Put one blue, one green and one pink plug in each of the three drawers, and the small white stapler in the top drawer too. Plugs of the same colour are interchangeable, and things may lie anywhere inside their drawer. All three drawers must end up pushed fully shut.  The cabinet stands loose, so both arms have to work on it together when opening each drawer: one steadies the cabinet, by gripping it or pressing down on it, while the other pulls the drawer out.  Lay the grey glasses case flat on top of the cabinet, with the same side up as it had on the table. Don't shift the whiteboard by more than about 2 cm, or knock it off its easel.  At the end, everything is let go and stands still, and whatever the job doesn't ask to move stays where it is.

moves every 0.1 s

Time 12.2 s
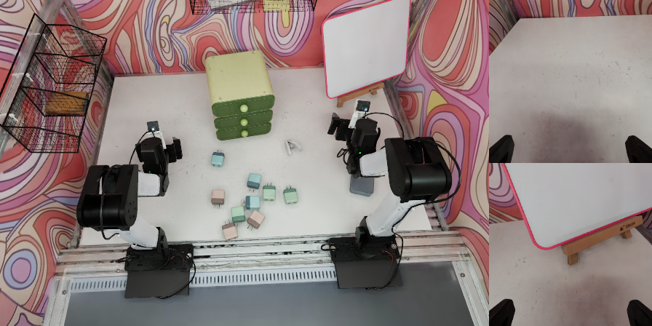C562 R583709407507529595599507490094 L423717390478544587598511519095

R486495497499499500500 L507489507499504500500
R473490494498497500500 L513477514498509500500
R461484492497496499500 L519464522498513500500
R459481491497497499500 L522454526499515500500
R463483491496499499500 L524459523497516500500
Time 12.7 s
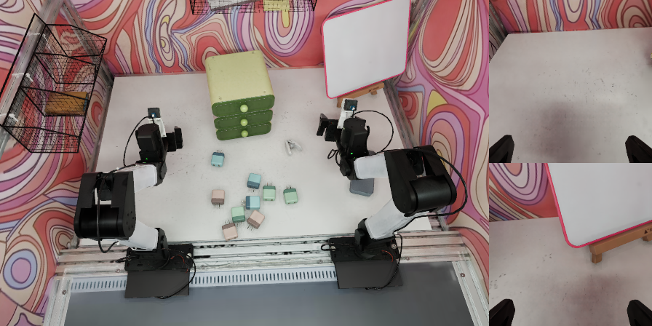C562 R570705404500531595600506498094 L426706397487545589599510509095

R466485492495500499500 L524467518494516500500
R467484492495501499500 L525469516493517500500
R466483491495501499500 L526466515493517500500
R466482490495501499500 L527463515494518500500
R467482490495501499483 L528463515494518500484
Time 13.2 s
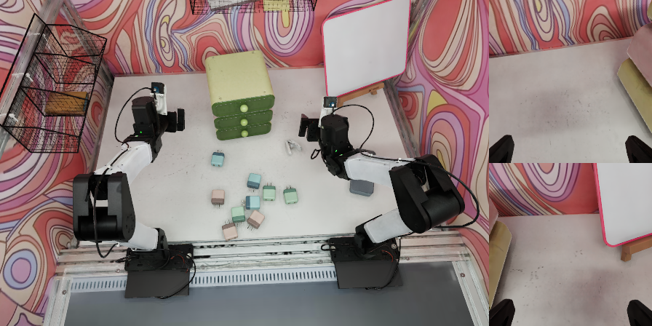C562 R553699400495535593600504504090 L434691406504549587599509491091

R467482489495501499483 L529466514494518500484
R468482489495501499491 L530471514492518501492
R467482488495500499484 L531475513492518501484
R468481488496500499484 L531474513492518500484
R468480488496500499492 L531473512493518500492
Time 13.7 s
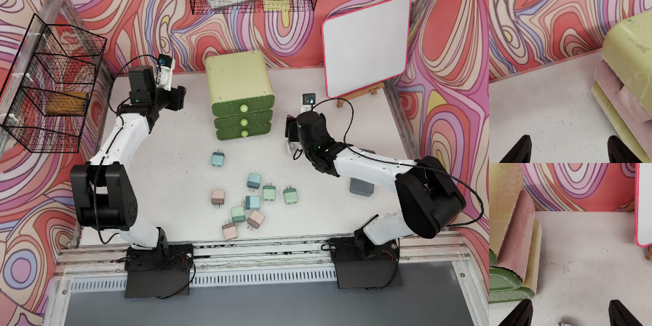C562 R537692395490541591600504509063 L443677415520553582595508471064

R467480488496501499488 L533473512493519500487
R467481488496501498488 L535474511493519500488
R467485488496501497494 L537476511493519500494
R467490488495500496500 L539480510493519500500
R468491488494500496500 L541483509493519500500
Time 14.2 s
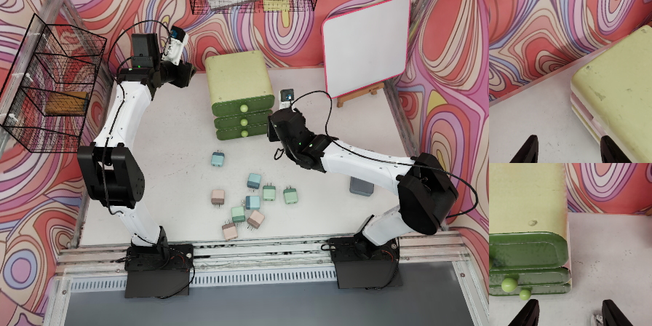C562 R520684390486544589599504514052 L455665423537557574588505452052

R467489489495500497500 L542485508494518499500
R466487490495500497500 L543488507494518499500
R467489490495500497500 L542490505495518499500
R471492491496501496500 L539492504495517499500
R479495492496501496500 L532496501495514499500
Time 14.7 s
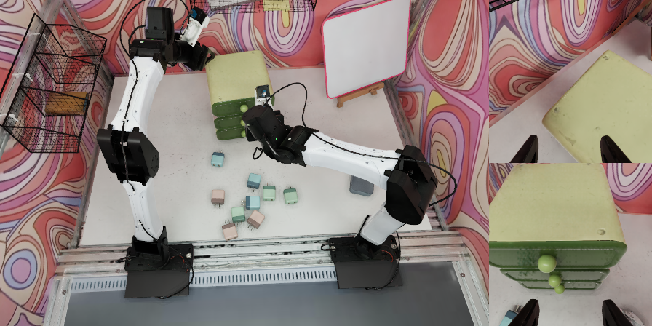C562 R505678386482547586598504518052 L469658430550558564578503437052

R485499498497502496500 L526504498496512499500
R488501502498502497500 L521511495496510499500
R489502505498502497500 L518513496497508499500
R489501504499501497500 L517510499499507499500
R490499503 L515507500500506499500
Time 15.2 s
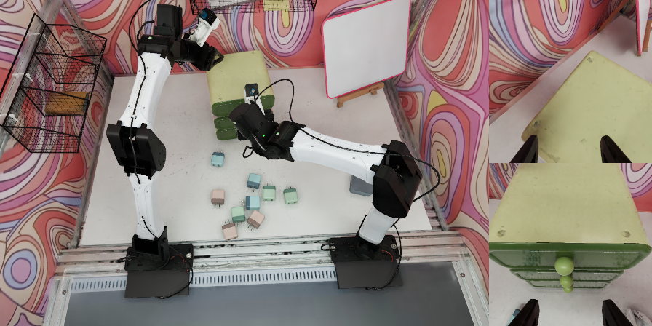C562 R499679387483551584598502519052 L476661430556560557571500430052

R490498502 L514505501501506499500
R491498502500500499500 L513505502501506499500
R491498503 L514504503501506499500
R491499503 L513503503502506498500
R493499502 L511499502502505498500
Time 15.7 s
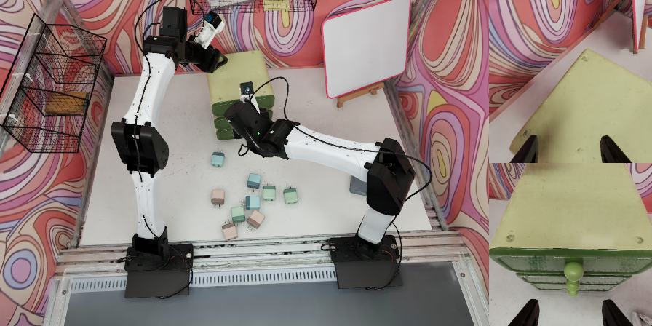C562 R496679388483551584598502519052 L479664431559561554568498427052

R495499500 L509497500502504498500
R497499499 L508497501502503499500
R497498499 L507497501502503499500
R497498499 L507497501502503499500
R497498499 L506497501502503499500
R498498499 L505497501502502499500
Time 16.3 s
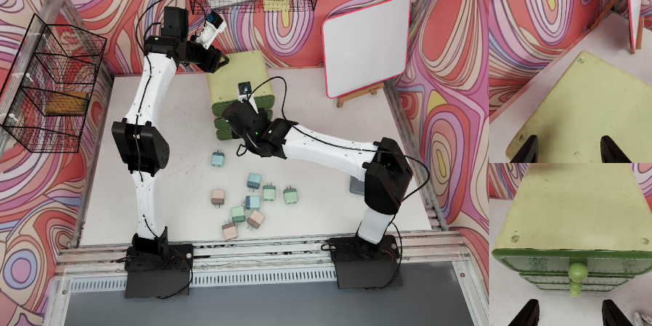C562 R494679388482551584598502520052 L480664431560560553567498426052

L504497501
L502497501
L501498501
hold
hold
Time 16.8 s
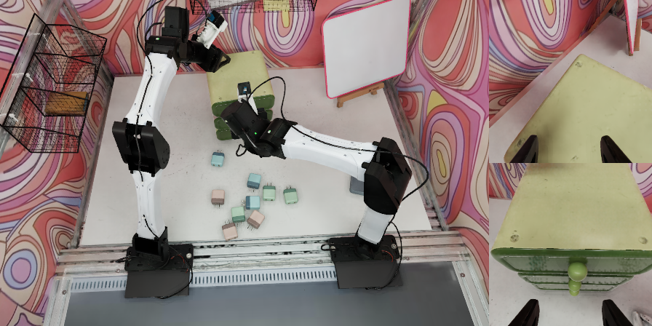C562 R495679388483551584598501519052 L481664431561559553566499425052

hold
hold
hold
R500505507 L503515500
R500509512 L507526500
R500511515499500500500 L508530498
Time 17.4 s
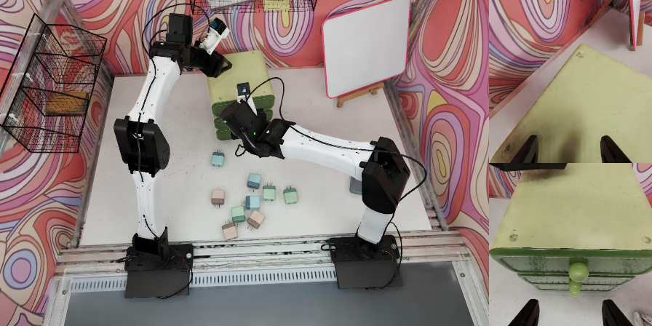C562 R494681389484552584598500518052 L482672432561561551566498424052

R500512518 L507511498
R501511520500500501500 L504501497
R499508519 L502503497
R498504514 L499502496
R497503512 L498505495497498501500
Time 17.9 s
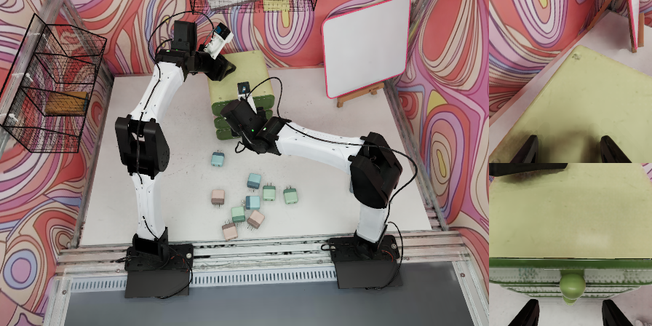C562 R495686394487552584599499516052 L485673433563557553564501423052

R497502511 L498507494497497501500
R498503512 L498509494497497501500
R499504511 L498510493496497501500
R498503510 L498512493495497502500
R498502509 L499515493494497502500
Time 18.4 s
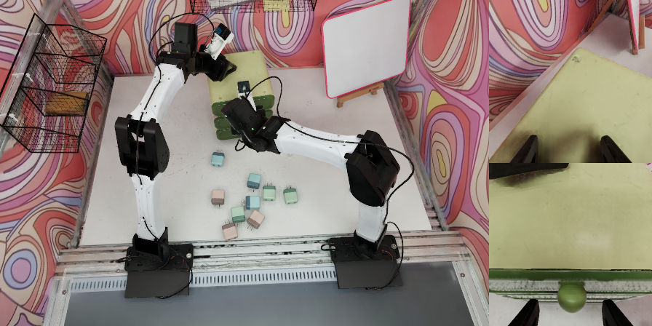C562 R495687396486552584599500516052 L485674433563555555564503423052

R498501508 L498516492494497502500
R499500507 L497516492493497502500
R499499506 L497516491492497502500
R499498505 L496516491492497502500
R499499505 L496516491492497502500
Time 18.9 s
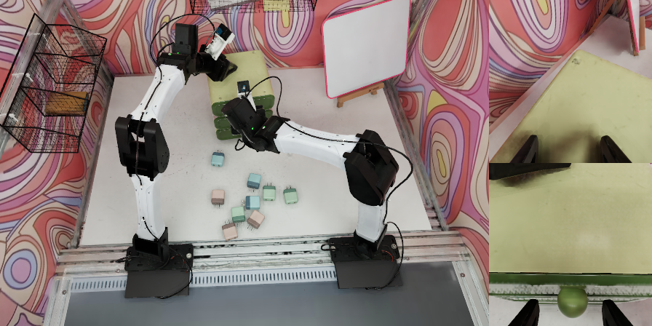C562 R494688397486552584599500517052 L486674434563554556564504423052

R499499505 L497516491492497502500
R499499504 L496516491492497502500
R499499502 L496515491492497502500
L496515492492498502500
L497515493492498502500
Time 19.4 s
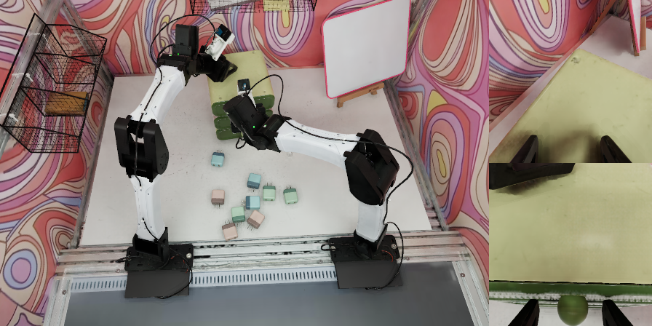C562 R494687398484552584598501518052 L486674433562554556565503424052

L497514495493499502500
L497513495494499502500
L498513496494500502500
L498512496495500502500
L498512497495500501500
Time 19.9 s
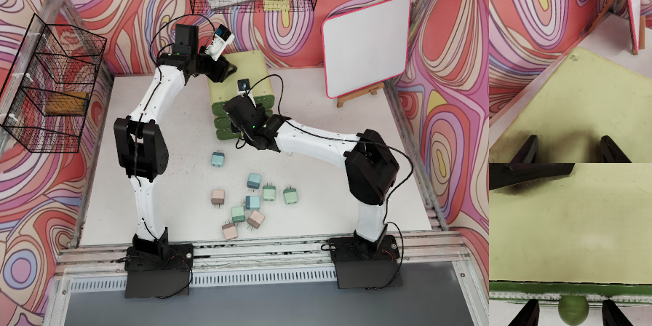C562 R494687398484552584598501518052 L485674432562555555566502425052

L499512498496500501500
L499512498496500501500
L499512498496500501500
L499512498496500501500
L499512498496500501500
L499512498496500501500
L499512498496500501500
L499512498496500501500
L499512498496500501500
R500501500500501500462 L499512498496500501500
R500501500500501500462 L499512498496500501500
R500501500500501500481 L499512498496500501500
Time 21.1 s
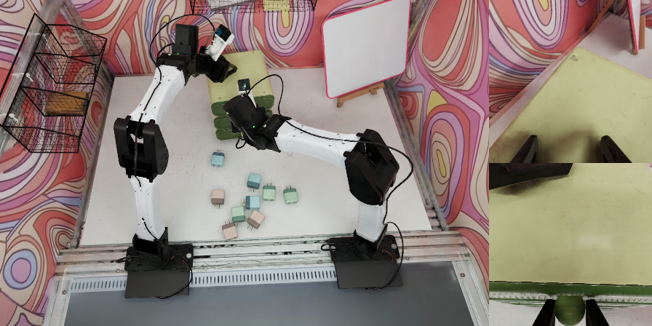C562 R494687398484552584598501518024 L485674432562556555566502425052

R499501500500500500490 L499512498496500501500
R499501500500500500490 L499512498496500501500
R499501500500500500490 L499512498496500501500
L499512498496500501500
L499512498496500501500
L499512498496500501500
L499512498496500501500
L499512498496500501500
L499512498496500501500
L499512498496500501500
L499512498496500501500
L499512498496500501500
L499512498496500501500
L499512498496500501500
L499512498496500501500
L499512498496500501500
R501501489 L499512498496500501500
R503501478 L499512498496500501500
R506501465 L499512498496500501500
R509502452498500500490 L499512499496500501500
R509502450497500500490 L499512499496500501500
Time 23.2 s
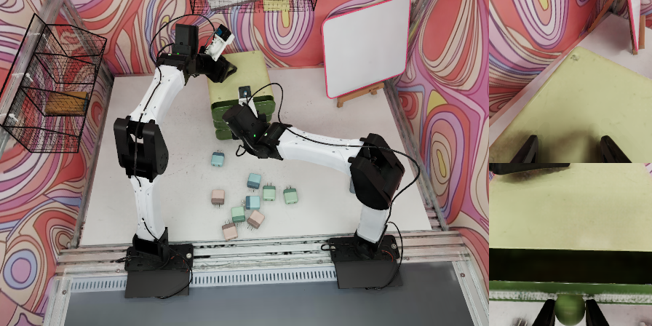C562 R495687391485550585599501517024 L485674432562556555566502425052

R510502449496499500490 L499512499496500501500
R510502450496499500490 L499512499497500501500
R511503451496499500490 L499512499497500501500
R510503463496499500490 L499512499497500501500
R510503468496499500490 L499512499497500501500
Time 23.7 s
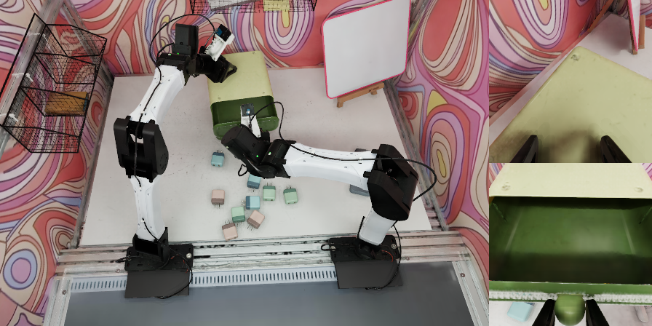C562 R497687377486550585599501516024 L485674432562556555566502425052

R509503471496499500490 L499512499497500501500
R510503470496499499490 L499512499497500501500
R510503472496499500490 L499512499497500501500
R510503475496498500490 L499512499497500501500
R510503478496498500490 L499512500497500501500
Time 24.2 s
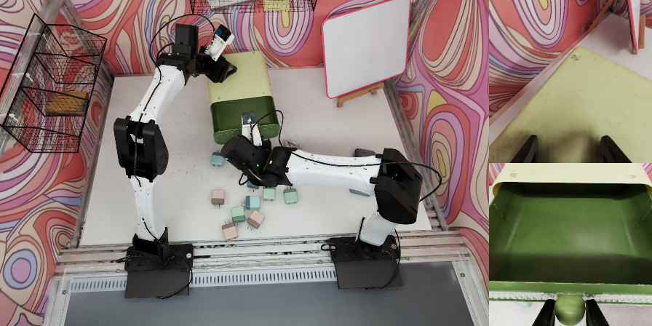C562 R498687371486550585599501516024 L485674432562556555566502425052

R510503479496498499490 L499512500497500501500
R509503480496498500490 L499512500497500501500
R510503479496498500490 L499512500497500501500
R509503481496498499490 L499511500497500501500
R509503484496498499490 L499511500497500501500
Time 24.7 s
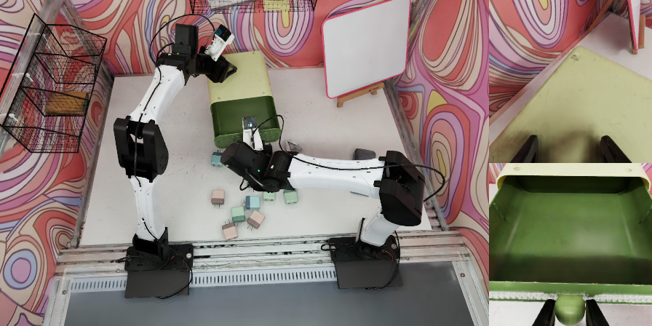C562 R498687368486550585599501516024 L485674432562556555566502425052

R509503487496498500490 L499511500497500501500
R508503488496498500490 L499511500497500501500
R509503488496498499490 L499512500497500501500
R509503488496498500490 L499512500497500501500
R507503490497499500490 L499511500497500501500
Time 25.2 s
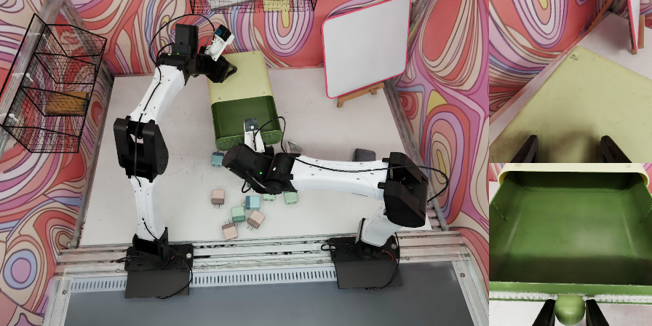C562 R499687365485551584599501517024 L485674432562556555566501424052

R505503495 L499511500497500501500
R503503498 L499511501
R502503500 L499512501
R502503500 L499512501
R502503501 L499511501
R502503501 L499511501
R502503500 L499511501
R501502500 L499511501
R501502500 L499512501
R501503500 L499511501
R500502500 L499511501
R500502500 L499511501
R500502500 L499511501
R500502500 L499512501
R500502500 L499512501
R500502500 L499512501
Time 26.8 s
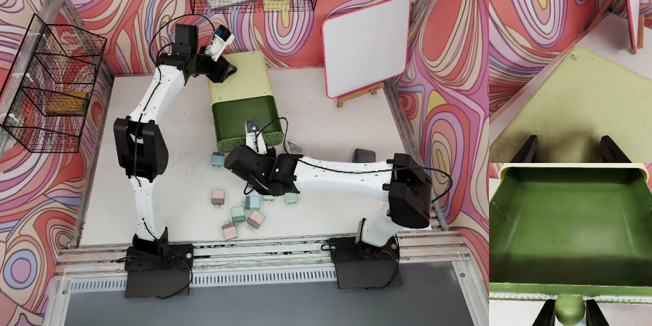C562 R500687364484552584598501518024 L485674431562556555565501424052

R500502500499500499527 L499500501
R500502500499500499527 L499489501
R500499501501499498518 L494481498498499501500
R497492504503498499500 L490473497501498500500
R500484493503496498500 L482469492503497499500
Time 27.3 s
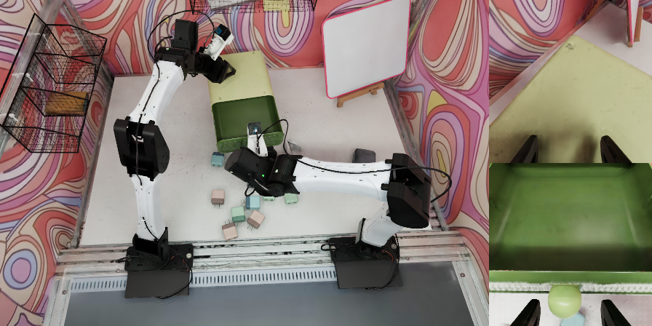C562 R501690363485556582599502517049 L484673428560563550566495425052

R503478480502494497500 L477462488506496498500
R509480477500489495500 L467463482507494497500
R513482479498484494500 L462464480509493496500
R513487487498486495500 L470464489513494496500
R511495490496483493500 L473466492515495496500
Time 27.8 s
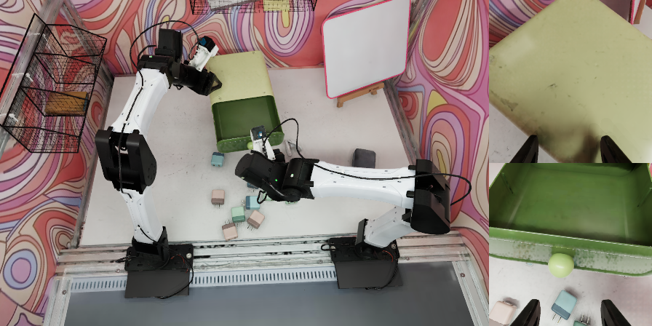C562 R505687356478559578596498529049 L473676415556570546573486433052

R511500492495481491500 L476463494519495495500
R510500494496483492500 L479459497521496496500
R510499494496481493500 L477463496521495496500
R509500493496478493500 L477466497522495496500
R508500494497481494500 L483464501523496497500
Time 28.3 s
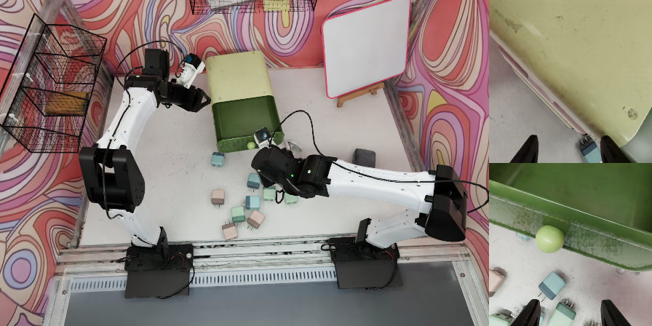C562 R511690354471568567588491547049 L464682402552572546578481440052

R507499494497480495509 L485461501526496497508
R506500493496478494509 L486456503530495496508
R506500494497481495505 L487453506530495496505
R508501493497479495509 L490455508530495496500
R508503492497477495509 L493459509531494496500
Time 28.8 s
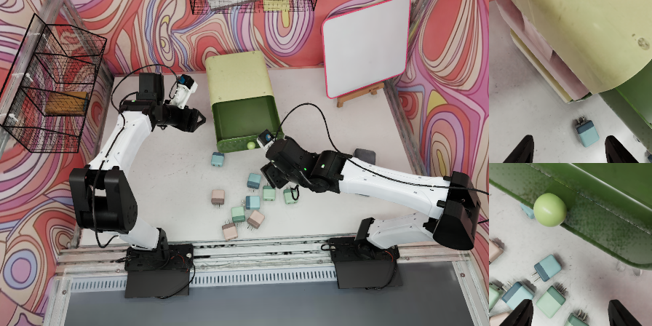C562 R515692353465574557577489562062 L460688392549573548582481446060

R508501493498480495505 L494461511529495496500
R507501493497478495509 L496463510529495496500
R508503491497476495509 L499463513531494496500
R508502493498479496505 L500462514531495497500
R509503491498478496507 L503464513530495497500
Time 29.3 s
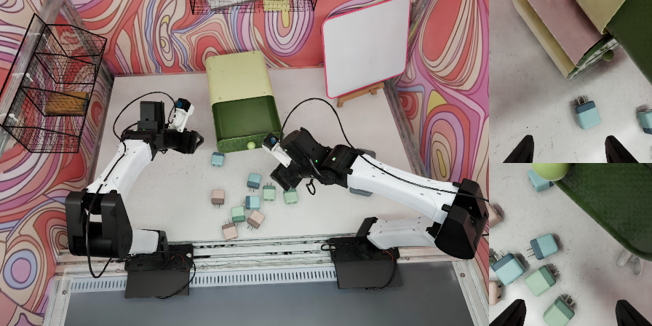C562 R522697352461581543561488578076 L457699380544573552587481454060

R508504490497475496507 L506464515531495496500
R507503492498479497500 L506462516530496496500
R508504491497477496500 L507465515530496496500
R508506490497475496500 L508465516531495495500
R508504492497478497500 L508462518530496495500
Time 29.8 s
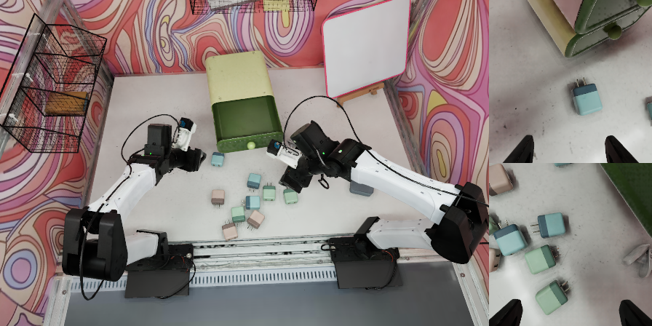C562 R527700350459586530543489590081 L458710370539574556590483459060

R508507491497477497500 L510464518530495495500
R509510489496475496500 L512465519531494494500
R507508491497478497500 L512463520530496494500
R508510490496477496500 L514465520529495493500
R509511489495475496500 L517464523530493492500
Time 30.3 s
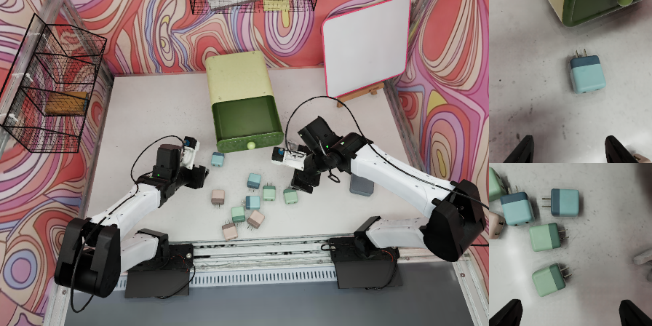C562 R532705349461591515522493597081 L459721362533574559592487464060

R508509491496478497500 L518462523529495492500
R508509492496477498500 L519463526528494491500
R506507492497477499500 L520459532530493489500
R506508493497478499500 L522460532529494489500
R501509493498481500500 L522460534527495488500
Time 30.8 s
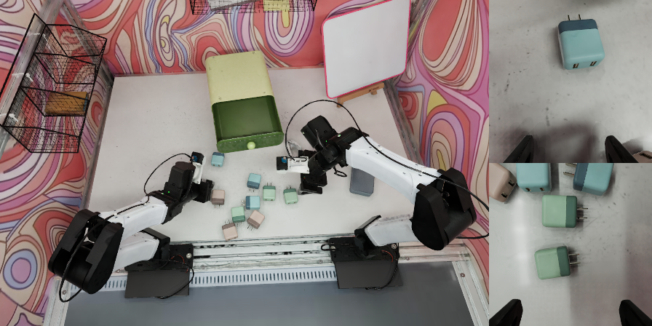C562 R537711347465594503503498600081 L462730356528574561594491467060

R497508494498485502500 L522454540527495487500
R496508495499488502500 L523451542527496487500
R496509495499490502500 L523452538526498487500
R496508496499492502500 L522454535524499487500
R495507498499492503500 L521456532523500487500
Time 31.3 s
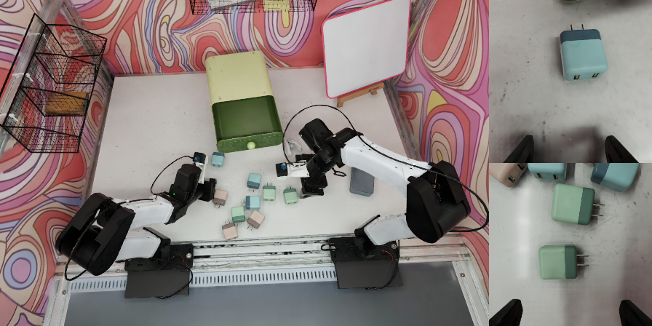C562 R538716346467594497492501600081 L464731359525570567596493472060

R495507498500493503500 L522458530521500488500
R495507497500493503500 L522460528520500489500
R496505497500494503500 L521461526519501489500
R495501498500495503500 L519461525518501489500
R495499499500495503500 L518461524517501489500
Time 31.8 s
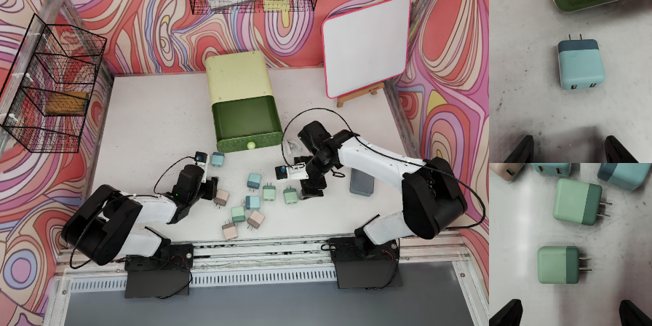C562 R538719346468595495488501599081 L465731361524567571596493473060

R495498498499496503500 L517461523516502489500
R495498498499496503500 L517461522516502489500
R495497498500496503500 L517461522516502489500
R496497499500497503500 L517462522516502490500
R497497499 L516462522516501490500
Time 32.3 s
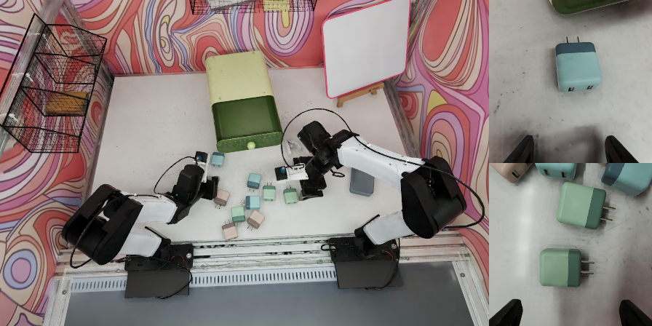C562 R537719345466594493485502599081 L466730362526565571596492472060

R498498500 L514464521515501491500
R499498501 L513467519514501492500
L511472517512501493500
R500498501 L508479513509500495500
L505486508506500497500
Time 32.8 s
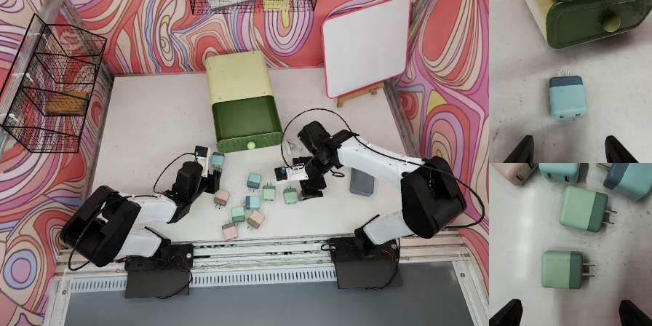C562 R537719345466594493484502599081 L469724366530557577595489471060

L502492505504500498500
L500496502
hold
L499502499
L499503498
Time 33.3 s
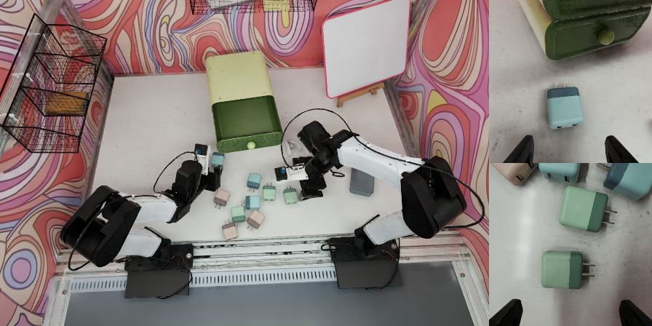C562 R537719345465594493484502599081 L470721367532552579595488470060

L499503498
L499503498
L498503498
L498503499
L498503499
L499503498
L499503498
R496513499500501499500 L502509507499501501500
R493522498500502499500 L503513514
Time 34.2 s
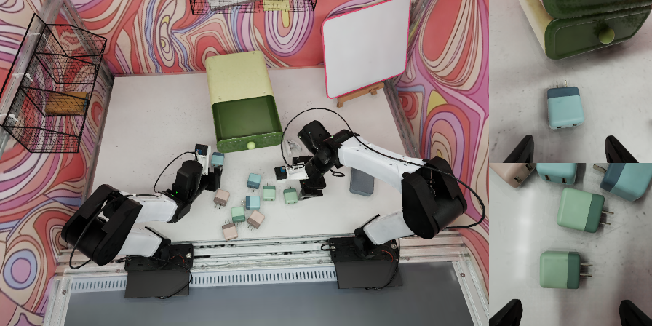C562 R537718346465593494485501599081 L470721367531553579595489470060

R492526497 L505513516
R494530494498502498500 L508503522502502499500
R495527495499502498500 L510495525505502497500
R496524497 L510496524505502497500
R497521497 L508499519504502497500
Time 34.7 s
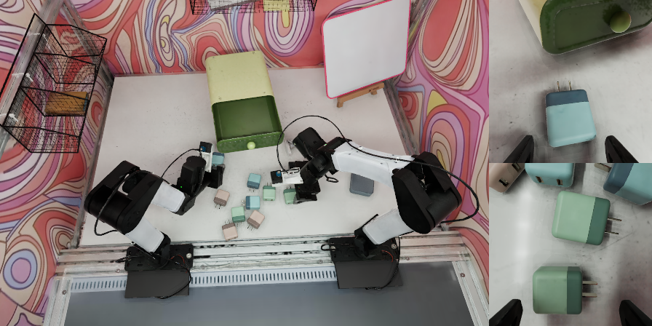C562 R533725345464593495487501599081 L471729373531557576594490469060

R499518497 L506498515503501498500
R499517496 L505496514503501498500
R500517495 L505496515503500498500
R500518494499500497500 L504499515
R501518493499500497500 L504501514
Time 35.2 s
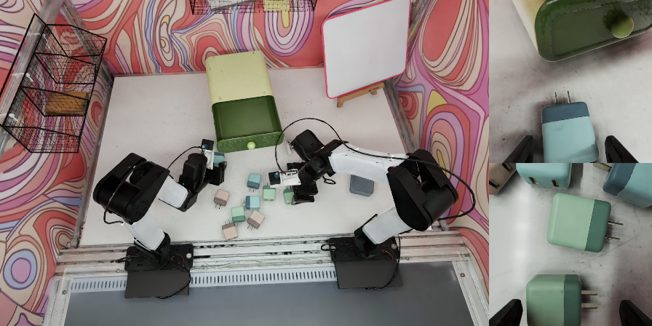C562 R532727345463593495488500599081 L472730376532556577594490468060

R501517493499500497500 L504501513
R502515494499500497500 L503499511
R503513494498500497500 L502498508
R503512494498500497500 L501497507
R504512494498499497500 L501497506
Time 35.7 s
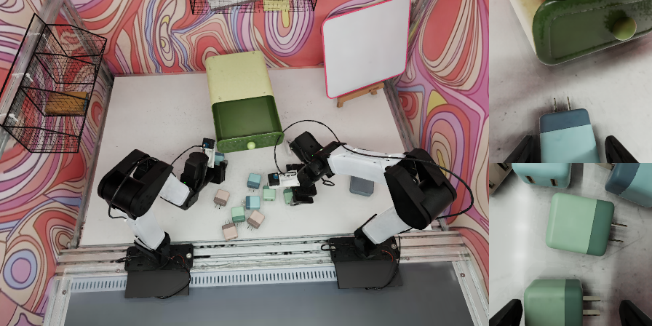C562 R532729345463593496489500599081 L473730377532555577594490468060

R503510494499499497500 L501498506
R502506497 L501498506
R500502499 L501498505
L500498503
L500499502
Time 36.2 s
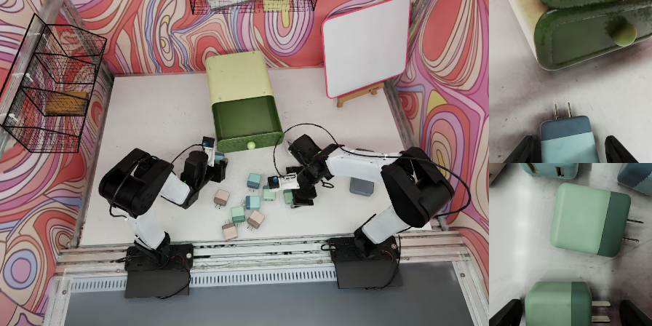C562 R533731344466594495488501599081 L473730379533554578594489468060

hold
hold
hold
R500500499499500500465 L500501500500500500466
R500500500499500500465 L500500500500500500466
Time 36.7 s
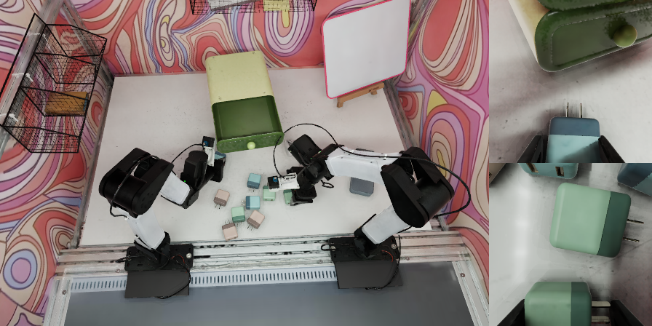C562 R533731344466594495488501599063 L473730379533554578594489468043

R500500500500500500482 L500500500500500500482
R500500500500500500486 L500500499500500500485
R500500500500500500486 L499500499500500500485
R500500500500500500486 L500500499500500500485
L499500499
L499500499
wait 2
R500480500
R500460500
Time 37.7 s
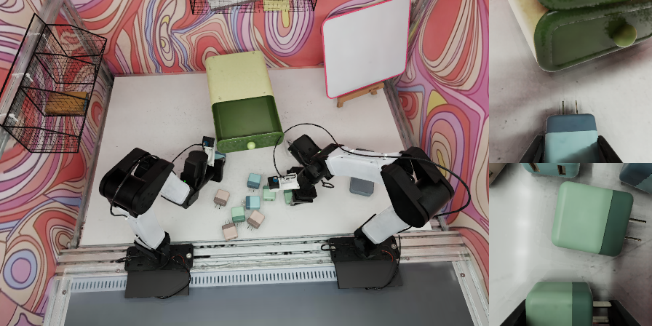C562 R533731344466594494488502599061 L473730379533554578594489468042

R496438504500503501490
R491423509501506503490
R490421508499509503490
R493425503496510501490
R494427499494512501490
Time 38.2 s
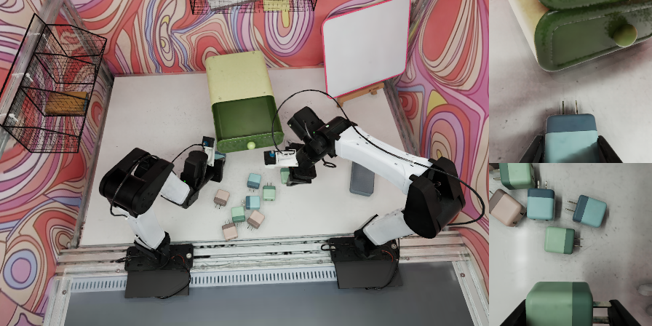C562 R527702350462592500496499600061 L473730379533554578594489468042

R493426498494514501490
R490429501493517501490
R488433505491519501490
R485444513489523502490
R484453519489526502490
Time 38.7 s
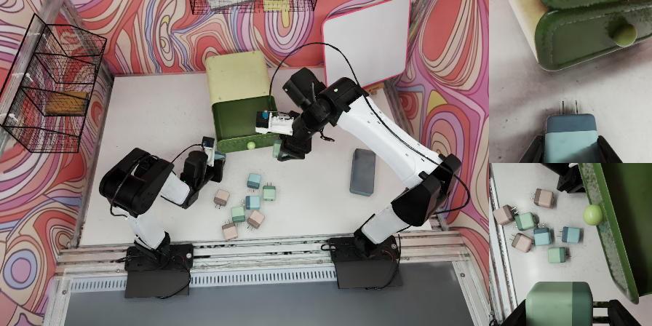C562 R521675354458591503514503599061 L473730379533554578594489468042

R482467522487527503490
R481476525487527504490
R488486516490520503490
R487490517490520504490
R485490521490521505490
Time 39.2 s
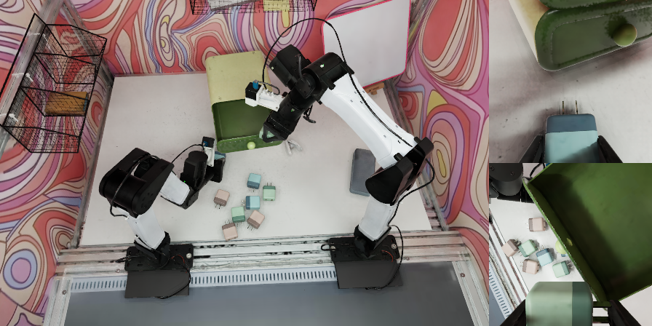C562 R513668363458591504541515590061 L473730379533554578594489468042

R479491528489524506490
R477496529488525506490
R480501525486526506490
R481502521486526506490
R482505517485526505490
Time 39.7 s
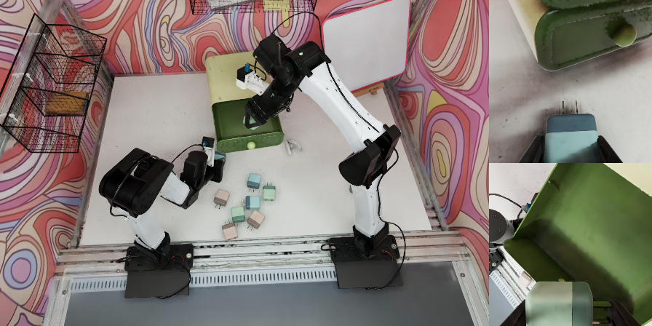C562 R502670374456590502566530569061 L473730379533554578594489468042

R481508513485526505490
R481516507485525504490
R483519503486523504490
R483516502490518504490
R486513502495511504490
